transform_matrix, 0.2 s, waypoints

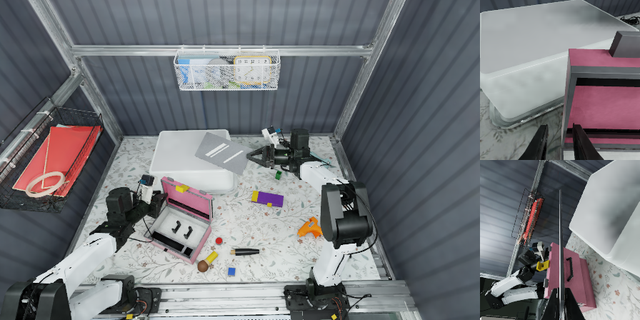R 409 -102 237, 15 98 -11, 36 -16 -92, 3. L 320 233 129, 80 -37 -47, -41 -91 1, 24. Camera -133 -60 867, 64 0 -77, -2 -100 -1
right matrix: 0.919 0.364 0.151 0.409 -0.099 -0.156 0.983 -0.102 0.381 -0.918 -0.108 0.237; gripper: 0.003
left matrix: 0.429 -0.415 0.803 0.320 -0.190 -0.910 -0.368 0.233 0.883 0.005 -0.469 0.129; gripper: 0.024

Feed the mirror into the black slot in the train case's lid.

right matrix: 0.825 0.528 0.201 0.372 -0.088 -0.231 0.969 -0.122 0.558 -0.817 -0.144 0.256; gripper: 0.000
left matrix: 0.410 -0.424 0.807 0.323 -0.188 -0.906 -0.380 0.228 0.892 0.004 -0.452 0.133
